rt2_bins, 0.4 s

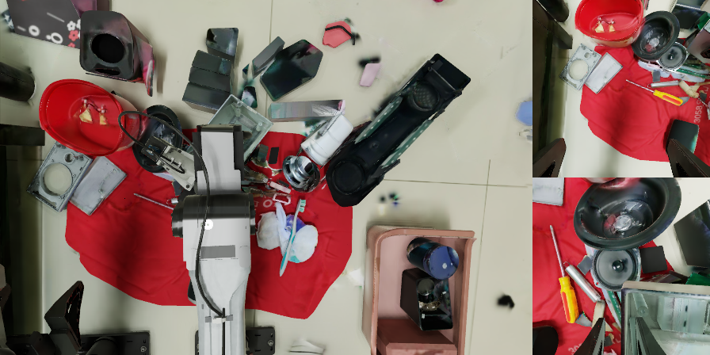R 433 -96 150, 15 27 -95, 83 -55 -3, 28. L 281 101 296, 46 0 -89, 0 -100 0, 92. Camera 464 -167 693, -7 -9 -99, 1 -100 9

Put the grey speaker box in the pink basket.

0 128 129 128 128 128 128 188 128 128 128 128 128 128 0
